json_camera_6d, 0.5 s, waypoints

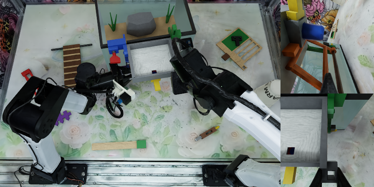R 131 -58 701, -9 -27 96, 98 -17 5, 24. L -15 -79 814, 93 -30 19, 2 58 82, 0. Camera 844, -2 -34 -94
{"right": {"position": [0.131, -0.058, 0.701], "rotation": [-0.147, -0.950, -0.277, 0.985, -0.166, 0.047], "gripper": 0.024}, "left": {"position": [-0.015, -0.079, 0.814], "rotation": [0.355, 0.759, -0.545, 0.019, 0.577, 0.816], "gripper": 0.000}}

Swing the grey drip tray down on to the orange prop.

{"right": {"position": [0.131, -0.059, 0.699], "rotation": [-0.145, -0.947, -0.285, 0.985, -0.166, 0.049], "gripper": 0.022}, "left": {"position": [-0.014, -0.077, 0.815], "rotation": [0.355, 0.760, -0.545, 0.020, 0.577, 0.817], "gripper": 0.000}}
